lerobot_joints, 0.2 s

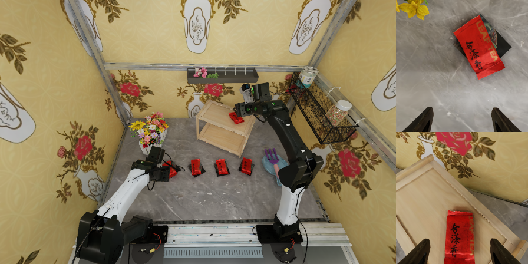R joints 15 114 128 -54 -3 -2, 519 -161 311, 72 24 -65, 32 -95 0, 66. L joints -14 68 47 -50 -4 -13, 245 260 100, 33 1 -95, 1 -100 0, 67. Camera -116 71 883, 64 -1 -77, -1 -100 0
{"right_j1.pos": 15.3, "right_j2.pos": 114.4, "right_j3.pos": 128.1, "right_j4.pos": -54.2, "right_j5.pos": -2.7, "right_j6.pos": -2.5, "right_grip.pos": 73, "left_j1.pos": -14.2, "left_j2.pos": 68.3, "left_j3.pos": 47.1, "left_j4.pos": -50.3, "left_j5.pos": -4.4, "left_j6.pos": -13.3, "left_grip.pos": 74}

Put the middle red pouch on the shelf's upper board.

{"right_j1.pos": 15.2, "right_j2.pos": 107.3, "right_j3.pos": 119.7, "right_j4.pos": -58.3, "right_j5.pos": -2.6, "right_j6.pos": -2.7, "right_grip.pos": 74, "left_j1.pos": -14.2, "left_j2.pos": 68.3, "left_j3.pos": 47.1, "left_j4.pos": -50.3, "left_j5.pos": -4.4, "left_j6.pos": -13.3, "left_grip.pos": 74}
